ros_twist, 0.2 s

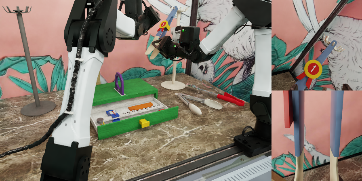R 499 -179 246, 96 28 0, 21 -72 -66, 39. L 477 -138 371, 64 -76 13, -65 -45 61, 54. Camera -320 291 410, 84 -37 -38, -40 -91 0

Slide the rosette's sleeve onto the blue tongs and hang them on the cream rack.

right_twist: {linear: {x: 0.005, y: -0.015, z: -0.011}, angular: {x: -0.09, y: -0.03, z: -0.02}}
right_gripper: {position: 0.000}
left_twist: {linear: {x: 0.000, y: 0.000, z: 0.000}, angular: {x: 0.00, y: 0.00, z: 0.00}}
left_gripper: {position: 0.053}
